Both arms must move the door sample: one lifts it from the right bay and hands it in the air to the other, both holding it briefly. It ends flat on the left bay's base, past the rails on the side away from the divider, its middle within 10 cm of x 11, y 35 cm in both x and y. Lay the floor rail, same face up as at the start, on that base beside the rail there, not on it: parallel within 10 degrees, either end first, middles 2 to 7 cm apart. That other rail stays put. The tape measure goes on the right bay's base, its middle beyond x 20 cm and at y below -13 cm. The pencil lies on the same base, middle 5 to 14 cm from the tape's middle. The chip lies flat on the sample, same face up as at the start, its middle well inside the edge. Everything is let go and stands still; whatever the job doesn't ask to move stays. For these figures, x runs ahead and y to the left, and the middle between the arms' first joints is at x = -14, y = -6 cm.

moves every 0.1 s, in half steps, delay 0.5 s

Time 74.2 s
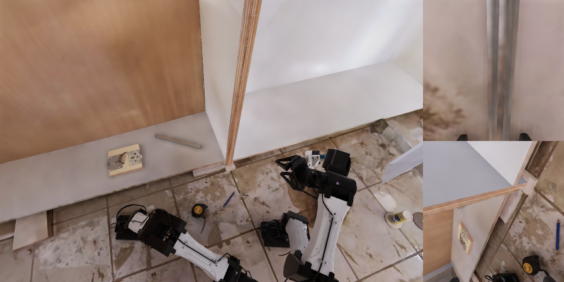C557 R564676336448561559541579455060 L513747253500600501471501404037

L492520497501500504490
L492520499501500504491
L490518498501500504493
L490520498501500504495
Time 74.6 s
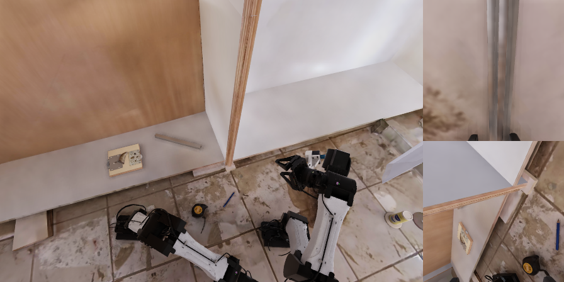C557 R564676336448561559541579455060 L514747253501600500471501404022

L490520498501500504495
L492502499501500504505
L494486497
L494454497
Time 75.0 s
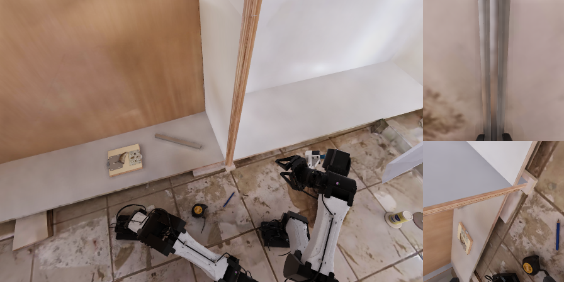C557 R564676336448561559541579455060 L514747253502600500471500404014

L497422495
L499424496
L500436498
L498454502
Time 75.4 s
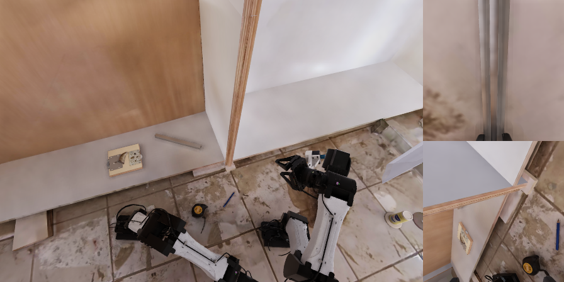C557 R564676336448561559541579455060 L514747253502600500471500404013

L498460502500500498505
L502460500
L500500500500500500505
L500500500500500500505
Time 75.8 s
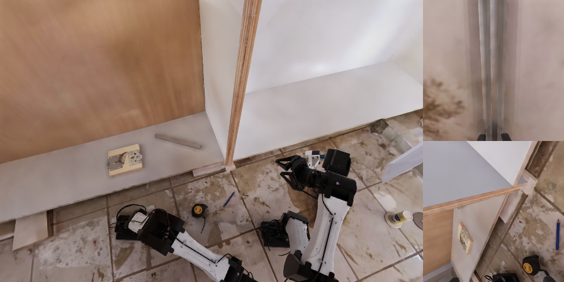C557 R564676336448561559541579455060 L514743252499600500470500405010

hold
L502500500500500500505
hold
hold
